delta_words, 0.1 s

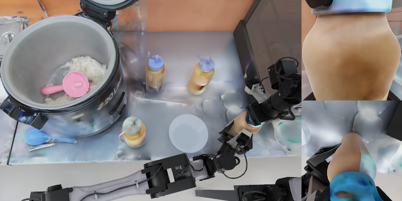R 382 678 230, 1 100 0, 96 -1 29, 58. L 375 781 222, 61 -6 79, 79 0 -61, 73. Camera 885, 2 92 40, 100 -2 0

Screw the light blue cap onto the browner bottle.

R right 1 down 6 near 1 cw 16 close 41 L right 1 up 1 near 1 tipaway 0 close 41
